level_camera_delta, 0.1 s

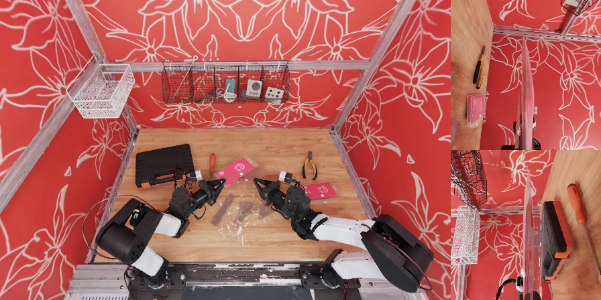R 117 708 429, -63 13 76, 9 99 -10, 1. L -17 715 429, 78 -1 63, -6 -100 6, 9. Camera 875, -1 77 64, 100 1 0

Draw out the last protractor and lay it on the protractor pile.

R531493462500500500499 L499498502501498500497
